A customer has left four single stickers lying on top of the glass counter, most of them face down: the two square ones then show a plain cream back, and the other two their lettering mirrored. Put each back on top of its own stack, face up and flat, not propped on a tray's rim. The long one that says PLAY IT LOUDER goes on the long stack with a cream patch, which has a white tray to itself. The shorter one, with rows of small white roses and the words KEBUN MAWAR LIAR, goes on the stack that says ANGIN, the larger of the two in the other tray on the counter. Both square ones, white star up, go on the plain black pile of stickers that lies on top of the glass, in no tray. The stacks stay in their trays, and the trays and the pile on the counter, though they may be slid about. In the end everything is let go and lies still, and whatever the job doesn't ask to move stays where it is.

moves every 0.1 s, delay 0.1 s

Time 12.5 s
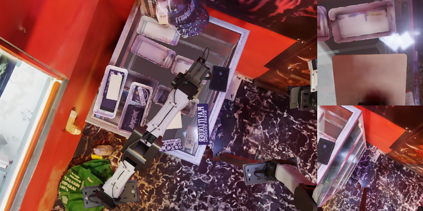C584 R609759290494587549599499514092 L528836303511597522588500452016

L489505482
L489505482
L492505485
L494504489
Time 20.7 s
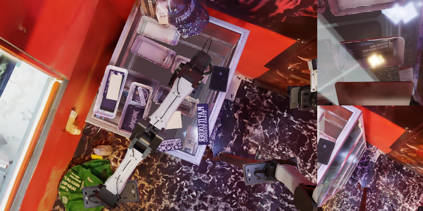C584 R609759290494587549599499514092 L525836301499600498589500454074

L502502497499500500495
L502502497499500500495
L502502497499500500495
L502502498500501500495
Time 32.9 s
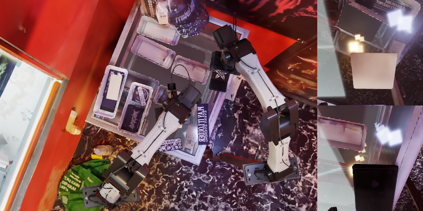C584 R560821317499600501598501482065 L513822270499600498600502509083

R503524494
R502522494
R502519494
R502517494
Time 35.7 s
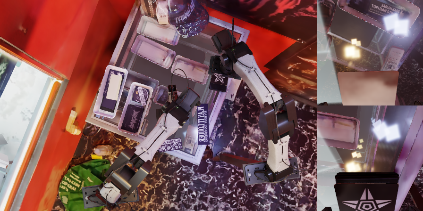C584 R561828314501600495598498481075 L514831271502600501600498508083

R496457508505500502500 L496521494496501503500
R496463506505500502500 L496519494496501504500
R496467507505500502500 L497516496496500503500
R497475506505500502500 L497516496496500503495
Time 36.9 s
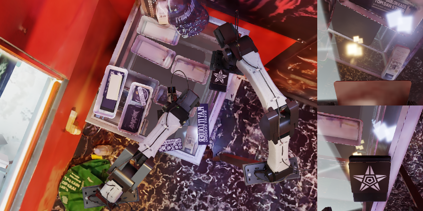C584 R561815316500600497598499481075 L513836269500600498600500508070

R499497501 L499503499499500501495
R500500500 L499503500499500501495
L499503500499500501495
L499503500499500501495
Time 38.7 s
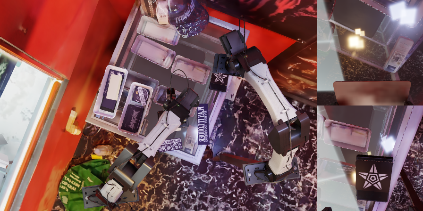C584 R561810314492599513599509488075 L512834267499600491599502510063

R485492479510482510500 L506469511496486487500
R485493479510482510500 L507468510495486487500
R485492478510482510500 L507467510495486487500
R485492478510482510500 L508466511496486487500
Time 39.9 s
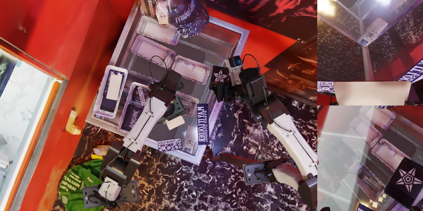C584 R553796300452575545586532538078 L513819270527592472589487544063

R483493477511481509500 L505470510494486488500
R483494477511481509500 L504471510494486488500
R483495477511480509500 L505471511494486488500
R483495477511480509500 L504472510494486488500
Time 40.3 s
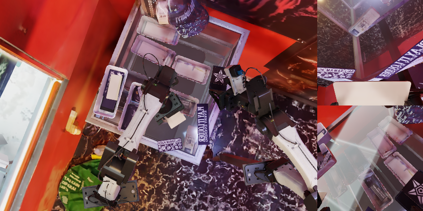C584 R550792295438562548577533555078 L514814271538587469582484554063

R484495477511480509500 L504472510493486488500
R485496478511481509505 L504471510493486488500
R486496479511481509505 L504471511493486488500
R486497480511481509500 L504471510493486488500
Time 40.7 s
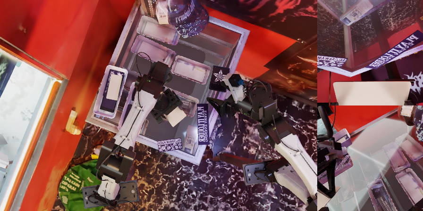C584 R546788290425547547563531571082 L514810273548581467575483564063

R486498480512481509500 L504471510493486489500
R487499481512481508500 L504472511493486489500
R489500481511482508500 L503472511493485488500
R490500483511482508500 L502472511493485488500
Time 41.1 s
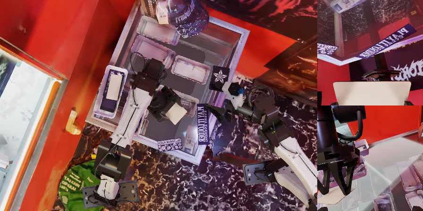C584 R542784286414531541548524584083 L515806274557575466566483573063

R491502484511482508500 L502472510493486488500
R491506486510482507500 L502472509493486489500
R490511487509482506500 L502472509493486488500
R490513488509482506500 L502472509493486488500
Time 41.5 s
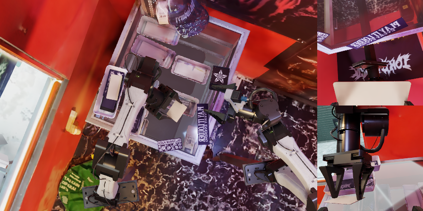C584 R539779283406513532533512594083 L515803276566568467556485582063

R491514489509482506500 L501472508492486488500
R493516491505485504500 L500472506492486488500
R495518492502487502500 L500472506492486488500
R490516494499491501500 L499470505492486488500
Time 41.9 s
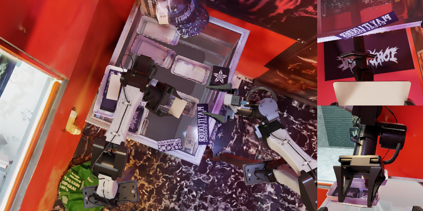C584 R536779282402500519519499598083 L516801279574560470545488589063

R483515497497493499500 L499467505492486488500
R481514499495495498500 L499465504493486488500
R480509500497497499500 L498463504494486488500
R483504503 L498462503493487488500
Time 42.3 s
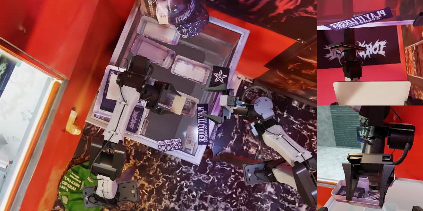C584 R533782281401500514514500599083 L516800281581552474534494594063

R485503505 L497463503492487488500
R489503505 L497465503492487487500
R492503505 L497465502492487487500
R494503504 L497465500492489489500
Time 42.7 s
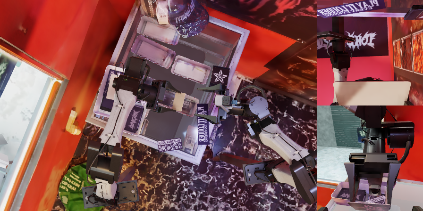C584 R530782281401500514514500599083 L516798283588544481522497597063

R494503503 L497466498493491491500
R494503503 L496469498496493492500
R494503502 L495471498498495494500
R496503502 L495472498499497494500
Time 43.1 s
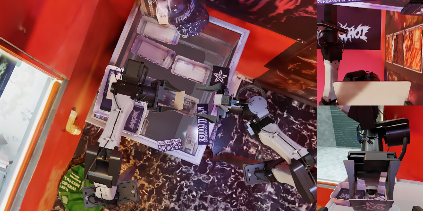C584 R529782281401501514514500599083 L517796284591539485515503599063

R498501501 L495472498501498495500
L496473498502498495500
L497475499503498496500
L498483498501499497500
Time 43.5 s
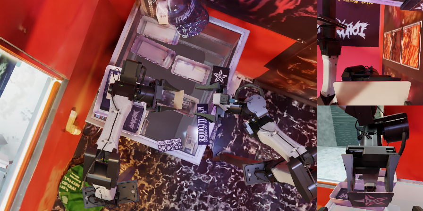C584 R529782282401501514514501599083 L516792284592537486513503599063

L499493499
hold
hold
L500502501
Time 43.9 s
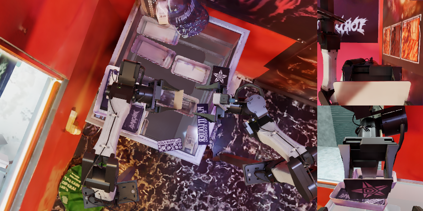C584 R528782282401501514514501599083 L516789283593534487513502599063

L500502501
L500502501
L500502501
L500502501
L500502501
L500502501
hold
R491501500
R483502501
R477503502
R477504505
R481503506
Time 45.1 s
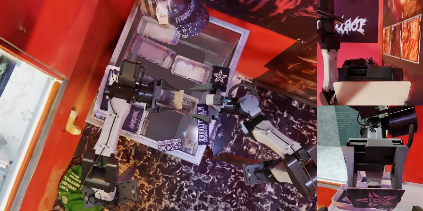C584 R522783281400501510510501600083 L516789283593534487513502599063

R485502507500503500500
R490502507500504500500
R493501506500503500500
R496501505500503500500
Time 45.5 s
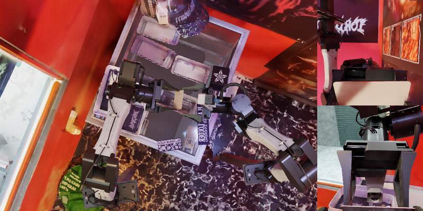C584 R517784281401501510510501599083 L516789283593534487513502599063

R499501505
R500501504
R500501504
R500501504
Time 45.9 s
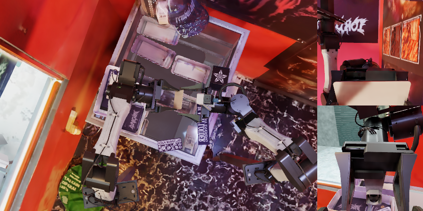C584 R516784282401501511511500599083 L516789283593534487513502599063

R500501504
R501501503
hold
hold
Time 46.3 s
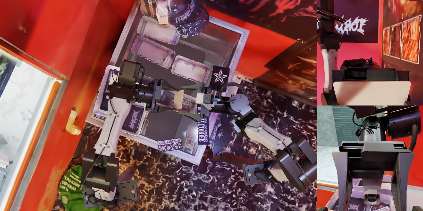C584 R516784282401501512512501599083 L516789283593534487513502599063

hold
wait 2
R500500500500500500495
R500500500500500500495
R500500500500500500495
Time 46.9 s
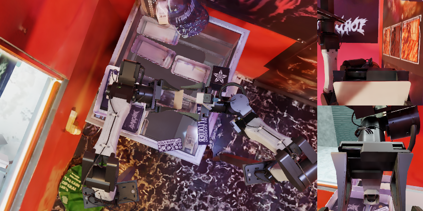C584 R516784283401501513513501599080 L516789283593535487513502599063

R500500500500500499495
R500500500500500499495
R500500500500500500495
R500499500501500500495
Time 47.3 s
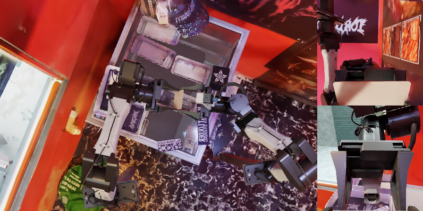C584 R516784283401501513513501599073 L516789283593535487513502599063

R500499500501500500495
R500499500501500500495
R500499500501500500495
R500499500501500500495
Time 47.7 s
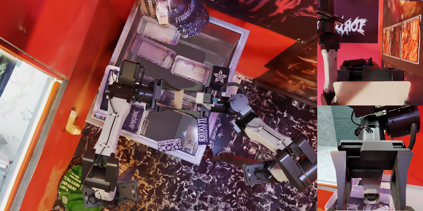C584 R516784283401501513513501599066 L516789283593535487513502599063

R500499499500500500495
R500499498500499500495
R500499499500499500495
R500499499500499500495
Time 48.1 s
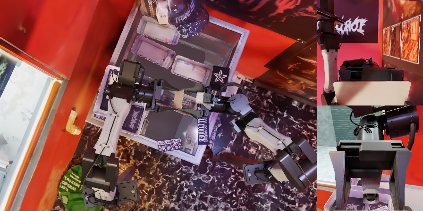C584 R516784283401501513513501599063 L516789283593535487513502599063

R500499499500499500507 L500500500500500500521
L500500500500500500521
L500500500500500500510
hold
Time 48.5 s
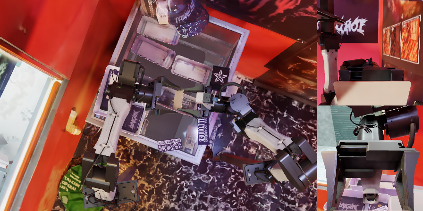C584 R516784283401501513513501599063 L516789284593535487513502599083

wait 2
R504499501498503498500 L498499500504502501500
R507500502495505496500 L496499500507504503500
R516498506490511493500 L492499500517509506500
R523499511486517490500 L489500500526514508500
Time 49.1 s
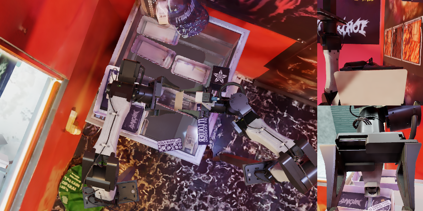C584 R517786282401507514514506599063 L515788283592537485515502599083

R528501517483522487500 L488503500533519509500
R531503524482525486500 L488507498537522510500
R533504532482527486500 L489512495538525510500
R533504535483528486500 L491514492537527510500
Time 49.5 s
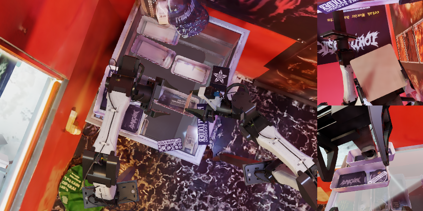C584 R525790283408531525533524591063 L512788281585549481532480593083

R533508536482528485500 L494516490536529510495
R534511536482527485500 L495517487535530510495
R534513537482527485500 L499518483533532511495
R533519538481527484500 L500517479531533511495
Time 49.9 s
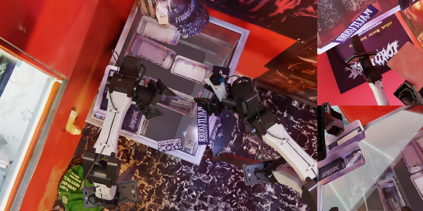C584 R535793291425555536560534573063 L509792279575563479556456570078

R532526537479527483500 L500516476530533510495
R532528536479527482500 L499516473529534510495
R531529535480527482500 L499515471528535509495
R531529535480527482500 L499515473528536509495
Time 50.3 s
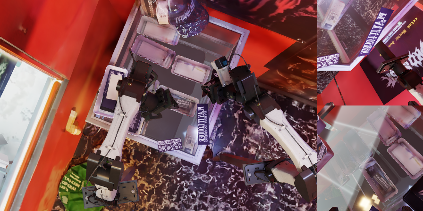C584 R544800300447578534581535546063 L510799273561575475578449536071

R530530533480527481500 L499516473527536509495
R529530532480527481500 L499517473526537509495
R527530529481527481500 L499517473525537509495
R527531527481527481500 L499517474524538509495
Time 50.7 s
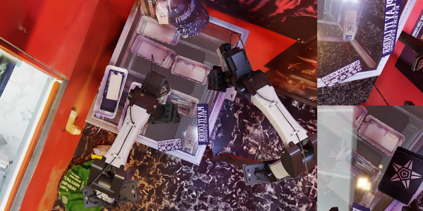C584 R552808307472594521595525517063 L511805266546585476587451494064

R524529523482525482500 L498516474522538509500
R521528520484523483500 L498516475521538509500
R516522516489518487500 L498516476521539509500
R513518512493514489500 L497516477520539509500
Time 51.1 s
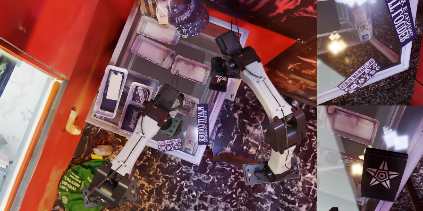C584 R557815313492600503599509492063 L512811258530593478581463454060

R511512508497510493500 L496515477519539509500
R509510506499507495500 L496514479518539509500
R509509504499505496500 L496513480517540510500
R509509504499504496500 L495513481516540510500
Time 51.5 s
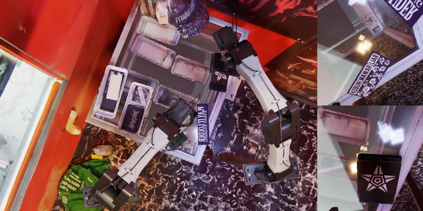C584 R558817315496600500599504485063 L513817251515598484558478422060

R509510503499503496500 L494511483515537510500
R509511503499503496500 L493508486513535509500
R507509502499502496500 L493504491511527507500
R505507500499501497500 L494501494509520504500
